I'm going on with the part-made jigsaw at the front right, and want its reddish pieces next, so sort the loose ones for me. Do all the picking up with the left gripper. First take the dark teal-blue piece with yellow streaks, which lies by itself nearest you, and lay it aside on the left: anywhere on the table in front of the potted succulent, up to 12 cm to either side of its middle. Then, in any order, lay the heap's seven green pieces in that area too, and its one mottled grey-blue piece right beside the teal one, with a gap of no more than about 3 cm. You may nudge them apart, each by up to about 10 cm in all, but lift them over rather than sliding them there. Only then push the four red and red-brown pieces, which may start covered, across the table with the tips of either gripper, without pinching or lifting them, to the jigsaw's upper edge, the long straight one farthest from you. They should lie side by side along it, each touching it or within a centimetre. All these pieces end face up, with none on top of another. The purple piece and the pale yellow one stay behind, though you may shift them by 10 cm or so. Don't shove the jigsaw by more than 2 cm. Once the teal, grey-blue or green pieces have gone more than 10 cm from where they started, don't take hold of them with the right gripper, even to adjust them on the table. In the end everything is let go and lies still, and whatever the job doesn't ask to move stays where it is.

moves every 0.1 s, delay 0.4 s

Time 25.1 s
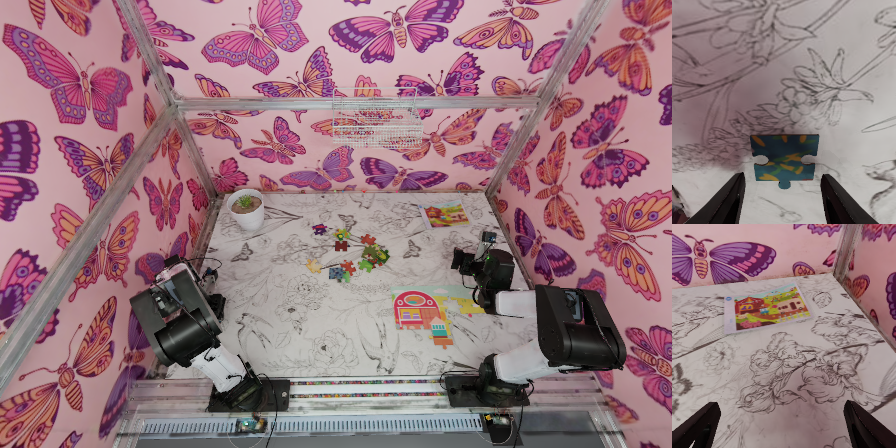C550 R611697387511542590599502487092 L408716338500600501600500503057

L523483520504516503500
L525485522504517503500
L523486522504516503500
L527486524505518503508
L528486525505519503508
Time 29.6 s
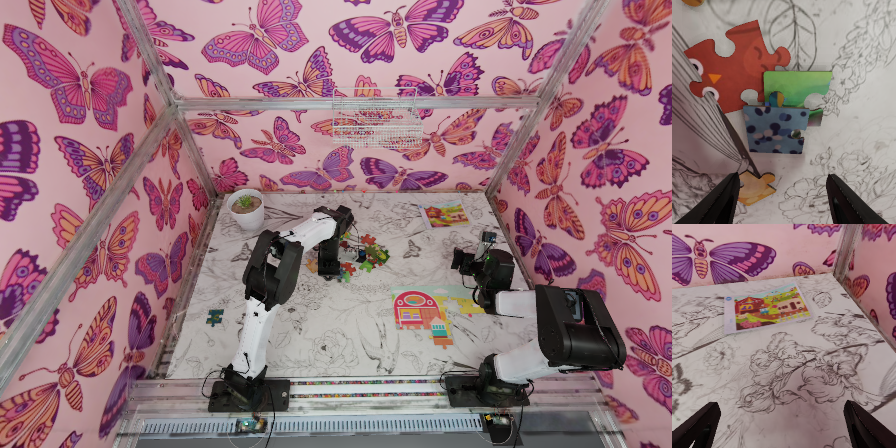C550 R611697387511542590599502487092 L496714377496600498503498400065

L508502504501503496500
L508502504501503496500
L508502504501503496500
L508502504501502496500
L508502504501502496500
L508502504501502496500
L508502504501502496500
L508502504501502496500
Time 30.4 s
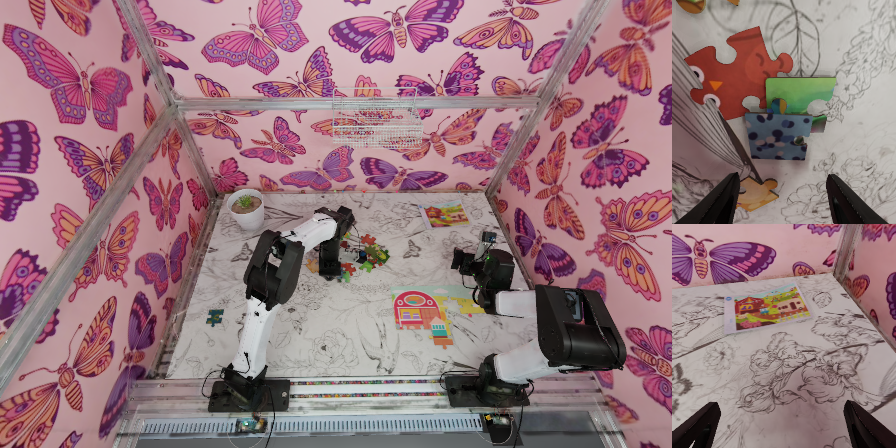C550 R611697387511542590599502487092 L497715377496600498502498400065

L508502504501502496500
L507501504501502497500
L505501503501502498500
L503500502
L503499502
L502499501
L502499501
L502499501
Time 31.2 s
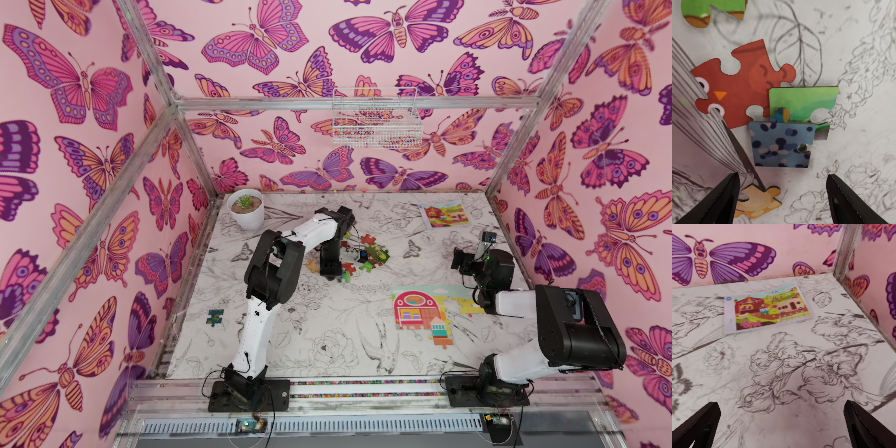C550 R611697387511542590599502487092 L498715378499600499501499400065

L502499501
L502499501
L502499501
L502499501
L502499501
hold
L501499501
L500498501
L500498501
L500503501
L501506501
L500509500
L500511499
L499512498
L499512498
L499511497
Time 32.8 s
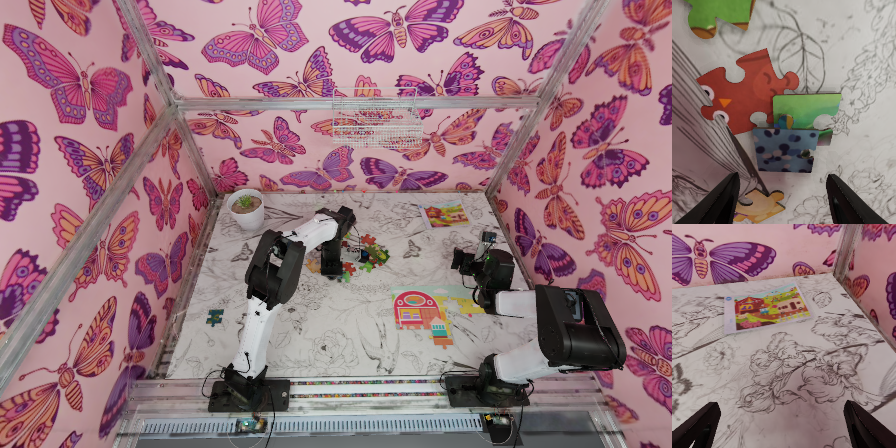C550 R611697387511542590599502487092 L499716379500600500500500400065

L499508497
L499505497
L498504498
L498503497
L497503497
